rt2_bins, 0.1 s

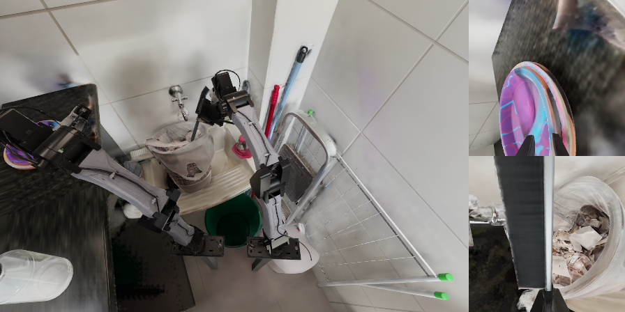R 405 151 318, 28 69 -67, 6 -71 -70, 6. L 172 482 476, 57 61 -55, -8 -62 -78, 15. Camera -150 3 939, 53 1 -85, 3 -100 0

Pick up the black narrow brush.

0 128 128 128 128 128 128 255 128 128 128 128 128 128 215
